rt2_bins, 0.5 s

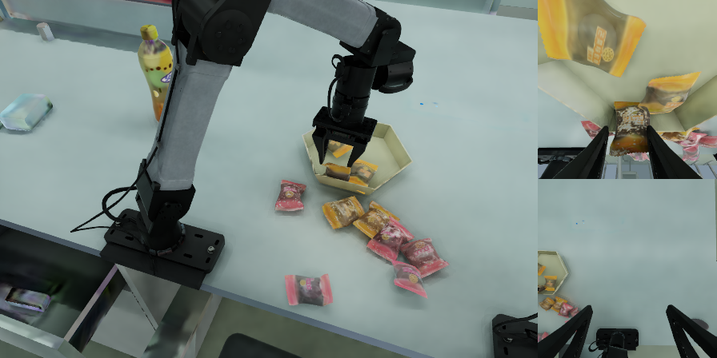R 271 -353 307, 45 1 -89, 2 -100 0, 95. L 235 68 57, -18 4 -98, -9 -100 -2, 49. Camera -279 25 551, 64 22 -73, 32 -95 -1

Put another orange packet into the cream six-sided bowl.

0 128 128 128 128 128 128 0 128 128 119 128 128 128 136
